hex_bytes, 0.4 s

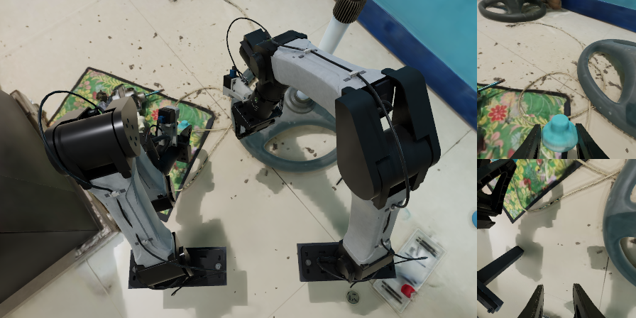R 26 642 241, -32 90 -29, 76 43 49, 30. L -134 709 278, 27 45 85, 96 -9 -26, 36. Camera 859, 2 96 26, 100 -2 0

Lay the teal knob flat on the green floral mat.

64AA00826761890A51AD876E73986CA1778A6DEB8A
